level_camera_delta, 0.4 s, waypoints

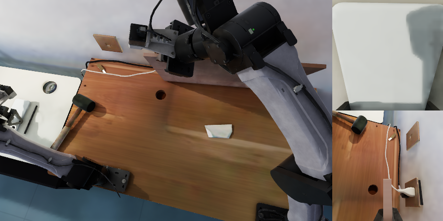R -57 401 277, -64 70 32, 15 -30 94, 9. L -712 705 232, 2 100 0, 98 -2 -21, 76. Camera 712, -10 94 33, 99 11 0

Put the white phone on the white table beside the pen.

R500500500500500500497 L504502498499500498516
